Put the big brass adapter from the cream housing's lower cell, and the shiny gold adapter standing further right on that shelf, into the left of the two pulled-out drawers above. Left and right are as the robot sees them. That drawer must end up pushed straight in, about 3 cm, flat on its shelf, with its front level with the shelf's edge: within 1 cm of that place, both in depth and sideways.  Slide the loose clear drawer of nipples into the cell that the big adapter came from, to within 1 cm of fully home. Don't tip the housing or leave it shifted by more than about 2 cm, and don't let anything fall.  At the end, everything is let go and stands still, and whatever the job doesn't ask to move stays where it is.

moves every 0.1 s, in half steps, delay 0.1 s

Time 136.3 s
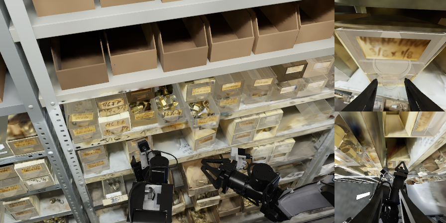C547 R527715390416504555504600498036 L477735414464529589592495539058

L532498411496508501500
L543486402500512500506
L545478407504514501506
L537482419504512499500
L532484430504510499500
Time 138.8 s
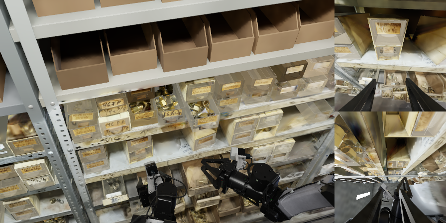C547 R527715390416504555504600498036 L486734391473530591595495530063

hold
hold
hold
hold
hold
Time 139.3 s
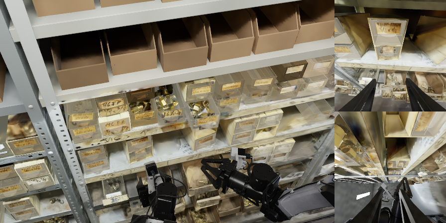C547 R527715390416504555504600498036 L486734391473530591595495530063

hold
hold
hold
hold
hold
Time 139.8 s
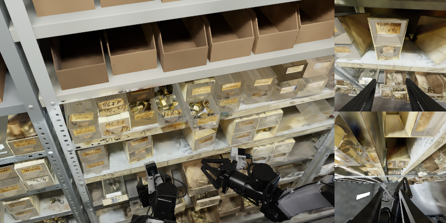C547 R527715390416504555504600498036 L486734391473530591595495530063

done
